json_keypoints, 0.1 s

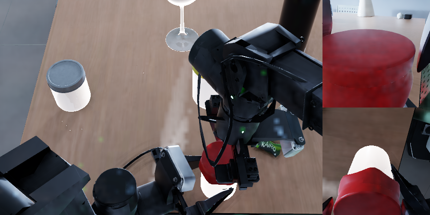R 336 -50 102, 0 10 -100, -99 -10 -1, 71. L 334 -41 44, 43 -90 -3, -90 -43 -2, 63. Camera -1 5 705, 58 6 -81, 4 -100 -5
{"right": {"points": [335.4, -61.4, 221.2, 380.7, -45.0, 102.3, 290.5, -54.2, 101.3]}, "left": {"points": [282.5, 67.1, 47.4, 296.3, -59.0, 42.7, 371.1, -23.7, 44.4]}}

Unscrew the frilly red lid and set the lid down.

{"right": {"points": [340.7, -58.0, 222.4, 356.2, -33.5, 103.3, 316.0, -63.3, 102.4]}, "left": {"points": [282.0, 67.5, 46.2, 314.5, -49.8, 39.7, 352.8, -31.5, 39.9]}}
